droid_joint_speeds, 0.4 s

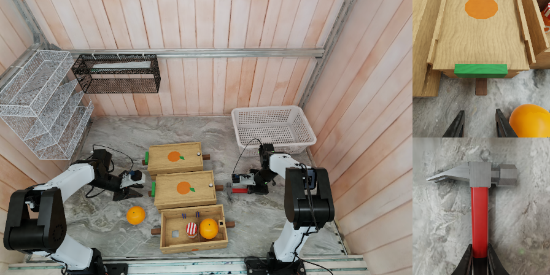R joints 0 102 59 -46 -18 -90, 297 -256 17, 1 32 -95, 100 -1 0, 17. L joints 1 91 54 -49 45 86, 271 189 80, 4 -71 -71, -100 -7 1, 33. Camera -119 -62 882, 63 -1 -77, -2 -100 0

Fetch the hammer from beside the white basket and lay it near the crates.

[0.00, 0.02, 0.02, -0.01, 0.00, -0.01, 0.56, 0.00, 0.00, 0.00, 0.00, 0.00, 0.00, 0.63]
